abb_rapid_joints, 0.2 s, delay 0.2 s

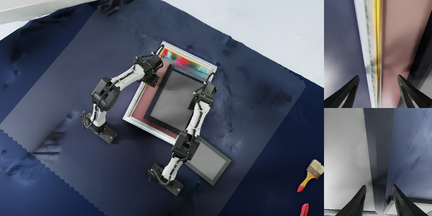R joints 12 126 101 -66 0 1, 409 -142 55, -2 0 -100, 19 -98 -1, 55. L joints -8 116 82 -55 0 -18, 376 181 43, 3 0 -100, 18 -98 0, 82. Camera 116 -121 1474, 13 10 -99, 60 -80 0
T_ROB_R: MoveAbsJ [12.1,126.0,100.9,-65.8,-0.3,1.0], vmax, fine, tool0;
T_ROB_R: g_MoveTo 54.6;
T_ROB_L: MoveAbsJ [-7.5,116.0,82.4,-55.0,-0.3,-18.0], vmax, fine, tool0;
T_ROB_L: g_MoveTo 81.9;

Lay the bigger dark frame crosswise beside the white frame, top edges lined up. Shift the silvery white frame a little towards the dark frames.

T_ROB_R: MoveAbsJ [12.1,125.9,99.1,-63.8,-0.3,0.8], vmax, fine, tool0;
T_ROB_L: MoveAbsJ [-7.6,118.7,82.9,-55.0,-0.5,-18.1], vmax, fine, tool0;
T_ROB_L: g_MoveTo 83.3;
